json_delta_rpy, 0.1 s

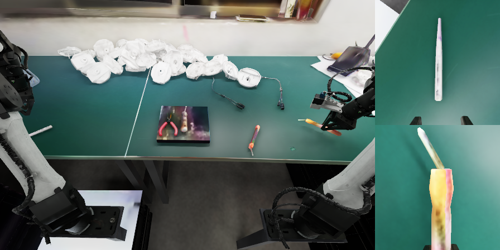R 326 -512 35, 14 21 -97, 81 -59 -1, 14. L 326 593 119, -20 28 -94, 81 59 0, 32. Camera -88 3 547, 63 2 -78, 2 -100 -1

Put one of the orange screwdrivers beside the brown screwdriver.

{"right": {"position": {"x": -0.9, "y": 24.7, "z": 13.5}, "rotation": {"roll": -0.1, "pitch": 0.0, "yaw": -3.0}, "grip": 0.00}, "left": {"grip": 0.33}}
